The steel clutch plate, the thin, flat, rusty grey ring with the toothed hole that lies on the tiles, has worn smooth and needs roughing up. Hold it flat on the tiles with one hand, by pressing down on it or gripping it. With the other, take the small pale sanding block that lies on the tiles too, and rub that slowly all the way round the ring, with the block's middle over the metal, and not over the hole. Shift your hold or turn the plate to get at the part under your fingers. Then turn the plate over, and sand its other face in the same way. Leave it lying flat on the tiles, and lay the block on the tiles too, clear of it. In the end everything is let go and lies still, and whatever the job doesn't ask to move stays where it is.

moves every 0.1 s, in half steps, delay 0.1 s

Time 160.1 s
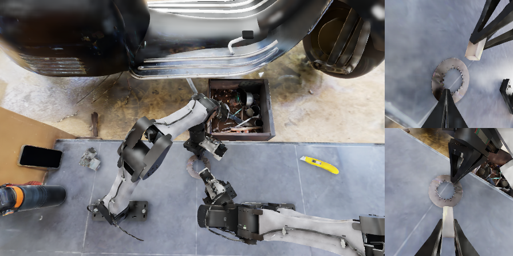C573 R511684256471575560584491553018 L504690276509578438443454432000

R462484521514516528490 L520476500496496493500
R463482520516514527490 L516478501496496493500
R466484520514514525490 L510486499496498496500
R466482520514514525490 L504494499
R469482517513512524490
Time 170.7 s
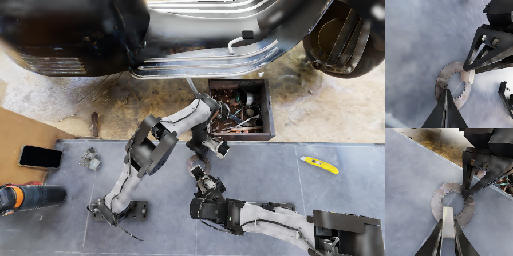C573 R506690261468570563584490554018 L507692276510574433444449435000

R542506517503502489490 L494532514510504501500
R541506516504502490490 L494532514508504503500
R541506516503500492490 L494530514510504501500
R538506516503500492490 L496530513510504501500
R540506517503500492490 L496530513508504503500
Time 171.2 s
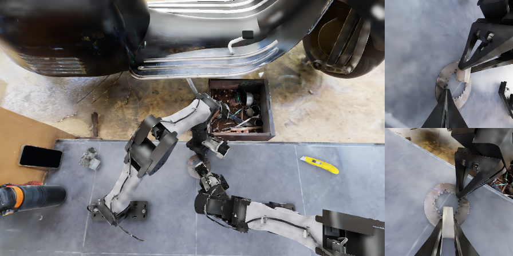C573 R508690263466570563584491554018 L507692276510574433444449435000

R537506517503502492490 L494532514510504501500
R535506516503502492490 L494532514510504501500
R533506516501502493490 L494530514510504501500
R531506514503502492490 L496530513510504501500
R530506510504502490490 L494532514510504501500
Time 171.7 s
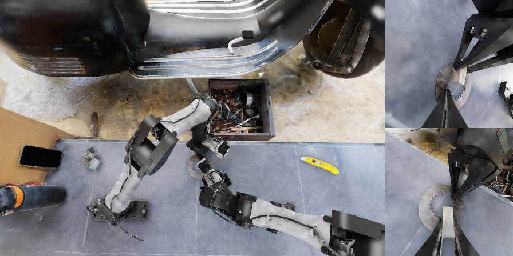C573 R510690266464570562583494555018 L507692276510574433444449435000

R528506506504502490490 L494530514510504501500
R527504504504504490490 L494530514510504501500
R527506504504504490490 L494532514510504501500
R528506506504504490490 L496532513510504501500
R527504504504504490490 L494530514510504501500
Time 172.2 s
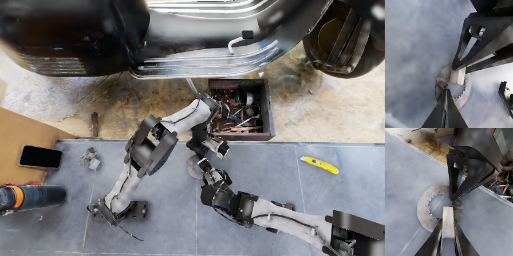C573 R510690266464570562583493556018 L507692276510574433444449435000

R524506504501504490490 L494530514510504501500
R521506504501504490490 L496532513508504503500
R520506503503504492490 L496532513510504501500
R517504503503504492490 L494530514510504501500
R516506501501504493490 L494530514508504503500
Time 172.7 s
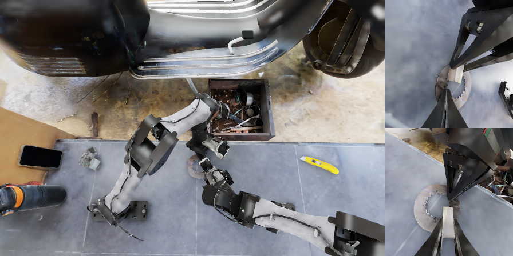C573 R512690266466570563583491555018 L507692276510574433444449435000

R511506500500502494490 L496530513510504501500
R510506499 L496532513510504501500
R510506499 L494530514510504501500
R510504499 L496530513510504501500
R508506497 L494530514510504501500
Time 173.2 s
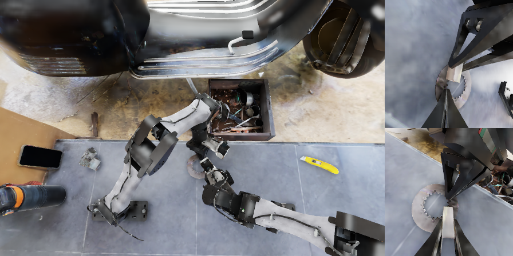C573 R513690267467570564583490554018 L507692276510574433444449435000

R506504497 L494530514510504501500
R503504497 L494530514510504501500
R503504497 L496532513508504503500
R501504499 L494532514510504501500
R500504497 L494530514510504501500
R500504497 L494530514510504501500
R500504497 L496530513510504501500
R500504497 L496530513510504501500
R500504497 L494530514510504501500
R500504497 L494530514510504501500
R500504497 L496530513510504501500
R496494496499500501490 L494532514510504501500
R490486496500500503490 L494530514510504501500
R484480484501502501490 L496530513510504501500
R479474476504502499490 L494530514510504501500
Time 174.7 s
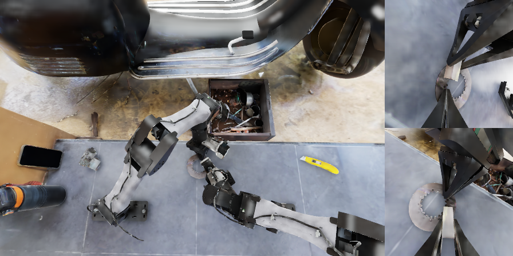C573 R514690266469570564584488553018 L507692276510574433444449435000

R466472472504504499490 L494530514510504501500
R452470472503506503490 L496530513510504501500
R436468479500508511490 L494530514510504501500
R424470480497506517490 L494532514510504501500
R414474487494506525490 L494530514510504501500
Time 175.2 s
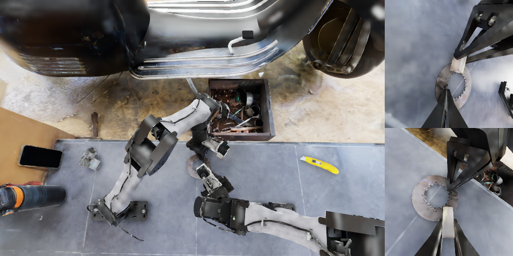C573 R513690262482572567582474551018 L507692276510574433444449435000

R402476493491504531490 L494532514508504503500
R402480498489504537490 L496530513510504501500
R402484498486502540490 L494530514510504501500
R407490497487500541490 L494530514510504501500
R411496496486498540490 L494532514510504501500
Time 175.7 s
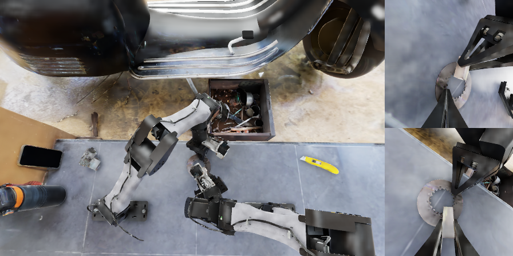C573 R509690263484572568584473548018 L507692276510574433444449435000

R421502491486496537490 L496530513510504501500
R431508484484496533490 L494530514510504501500
R438510480483494528490 L494530514510504501500
R446512477483494525490 L496530513510504501500
R449510474484492524490 L496530513510504501500
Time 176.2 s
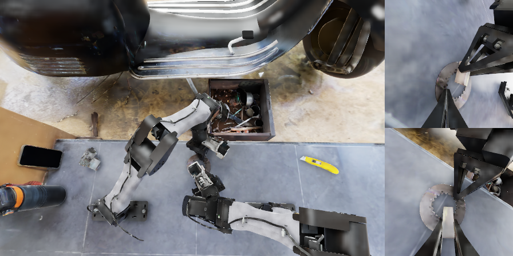C573 R507690264483571568585475547018 L507692276510574433444449435000

R453510473484492524490 L494530514510504501500
R459512473486492523490 L494532514510504501500
R463512474487494521490 L496532513508504503500
R468512473487492521490 L494530514510504501500
R473512473487492518490 L496530513510504501500
R476512473486492517490 L494530514510504501500
R482512473486492514490 L494532514510504501500
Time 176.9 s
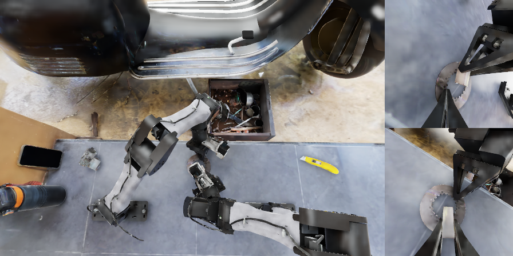C573 R507690264481569570585476546018 L507692276510574433444449435000

R486512475487492513490 L496532513510504501500
R490512476489490511490 L496530513510504501500
R494512477487490510490 L496530513508504503500
R496512479489490508490 L494530514510504501500
R497512480489490506490 L494530514510504501500
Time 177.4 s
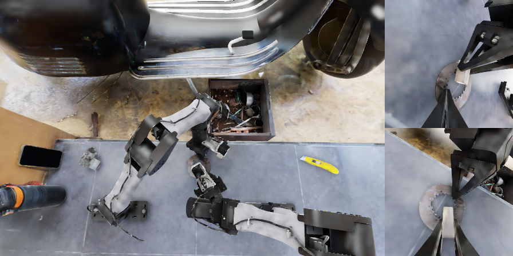C573 R509690263478568570586480547018 L507692276510574433444449435000

R497512483489490506490 L496530513510504501500
R499512484490488504490 L494530514510504501500
R499512487490488504490 L494530514510504501500
R499512490490488504490 L496530513510504501500
R500512494489490503490 L496530513510504501500
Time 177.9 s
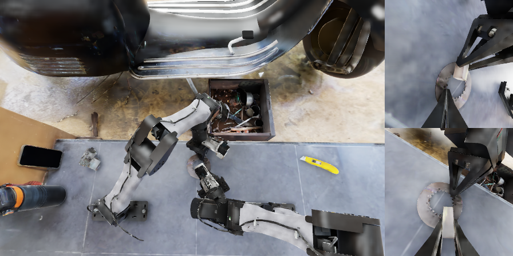C573 R510690263476568569585481548018 L507692276510574433444449435000

R503512497490490504490 L494530514510504501500
R504510499492492503490 L494530514510504501500
R506510500493492501490 L494530514510504501500
R507510501493492501490 L496532513510504501500
R510510504494492500490 L494530514510504501500
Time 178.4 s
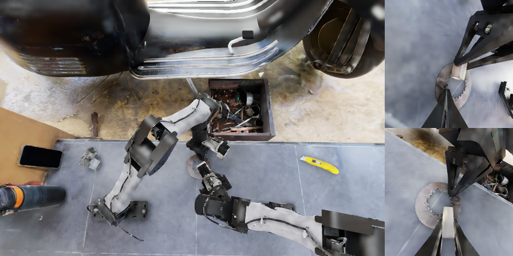C573 R512690265473569567585485550018 L507692276510574433444449435000

R507510504494492503490 L494530514510504501500
R504510504494492503490 L494530514510504501500
R504510504494492503490 L496530513510504501500
R506510506493492501490 L496530513510504501500
R503510506493492501490 L494530514510504501500
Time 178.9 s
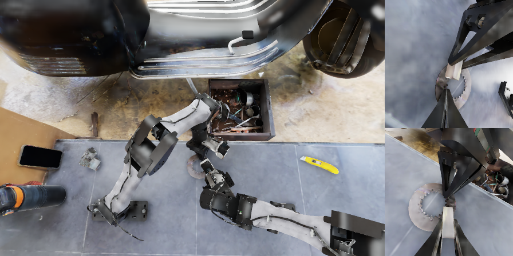C573 R514690267471569567585487551018 L507692276510574433444449435000

R500510500493492501490 L494532514510504501500
R496510496496492501490 L494530514510504501500
R496510493496492501490 L496530513510504501500
R496508493496494501490 L494530514510504501500
R496508493496494501490 L496532513510504501500
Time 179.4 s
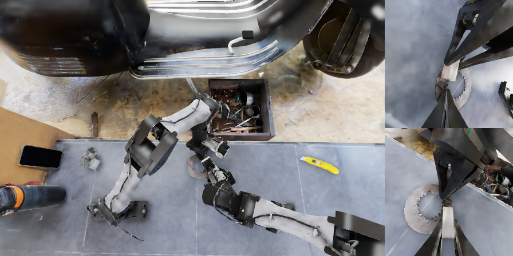C573 R514690268470569566585487551018 L507692276510574433444449435000

R496508493494494500490 L494530514508504503500
R496508493494494500490 L494530514510504501500
R496510493494494500490 L494530514510504501500
R496508493494494500490 L494530514510504501500
R496508493494494500490 L494530514510504501500
R496508493494494500490 L496530513510504501500
R496508493494494500490 L496530513510504501500
R496508493494494500490 L494530514510504501500
R500490486496496516490 L496514507504500501500
R504472479499496533490 L497496497499498501500
R510454459499496530490 L497486494500498497500
R499436448499496527490 L497478492500496494500
R490424462500498523490 L477468511507498490500
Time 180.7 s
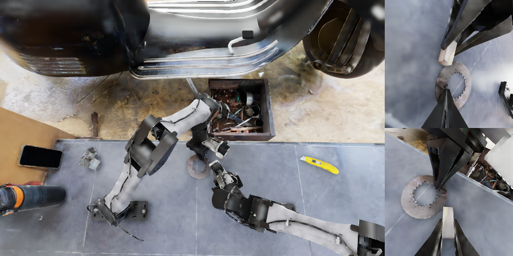C573 R521691261466571562583491555018 L507692275510574433445448435000

R493412490504506524490 L456460532511498486500
R479408513508512531490 L462460535514500486500
R472406542510506535490 L459452547518496487509
R473408566510500535490 L460444542518494487509
R473406578511490537490 L456436538518494487518
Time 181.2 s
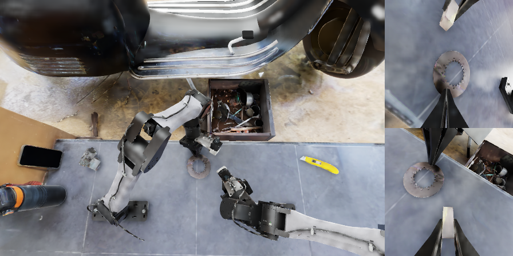C573 R532688262473575560586491550018 L499690281514575436444452432009

R463406573514474537490 L452434540520492489512
R457412565517462534490 L450434538518490490521
R459414564523456531490 L450434532518488493515
R462410566530450533490 L450432524517484494530
R466408571535448533490 L450428515516482496523
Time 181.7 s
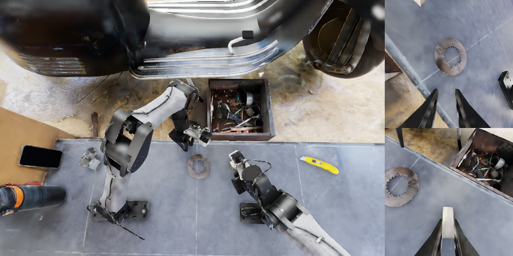C573 R540689269467580551585501552018 L490684287521579443449459425048

R479412572540446531490 L456428507514480497535
R489416574544442527490 L463430500511476500524
R494420568551442526490 L473438484506474503526
R500426562557442520490 L482442476503474506514
R498434552559448511490 L496450462501474507508
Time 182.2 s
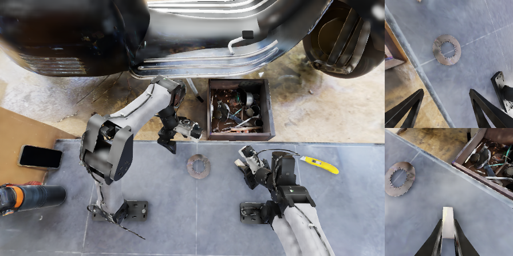C573 R545691270449576539574517565018 L485677286525581447458460419090

R501442547558456507490 L509454455501474504500
R497448551555466502490 L516460453504476501500
R497458557551474500490 L527464456506480497500
R496464561547480499490 L528468466506484494500
R498470561544486499490 L527470473507486493500
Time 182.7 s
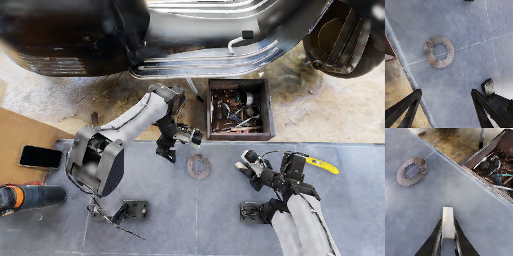C573 R544691268440571537564515575018 L485675279524582449468457416091

R503476559542492497490 L521470484506488492500
R507482558540494494490 L517468489507490490500
R510486555535496493490 L514466494506490489500
R513490552533498490490 L511468492506492489500
R515494550530500487490 L511468492504494490500
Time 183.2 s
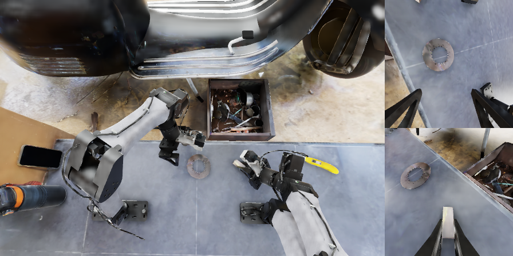C573 R543691270436566539561513578018 L487675278525583450470458414091

R517500545527500487490 L511468492504494490500
R518500544524500487490 L510470493504496490500
R520500540521502484490 L506478494503496492500
R523500537521502482538 L503490497
R524500535520502480538
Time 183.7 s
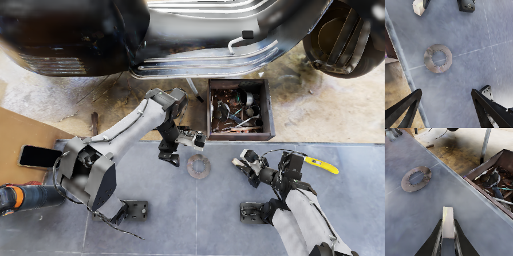C573 R542692271434563540560513579042 L488671276531583453471461413091

R521488541523502483525
R525486545523504480500
R525470542521504482500
R525454542518504482500
R524432541518504482500
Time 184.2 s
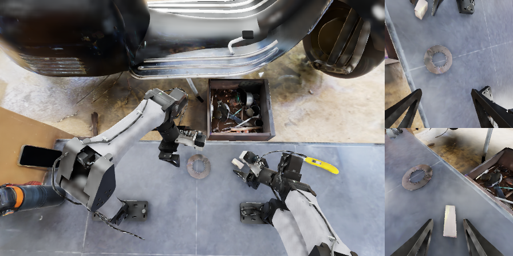C573 R542691270435565539560512579055 L488671277531583453471461413091

R521414547521504484500
R517408554527502490500
R513410552527500493536
R510418550527500496536
R510418552528500494519
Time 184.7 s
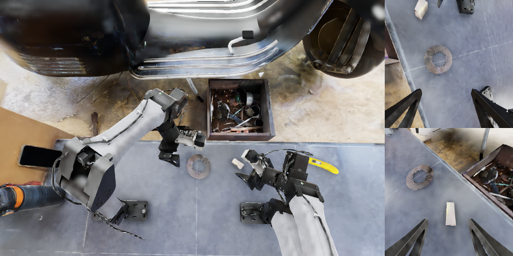C573 R544685269438569537562514578091 L488671277531583453471461413091

R510420555533500493500
R510422558534500494500
R510424558534500494500
R511424559534500494500
R510424561537500494500
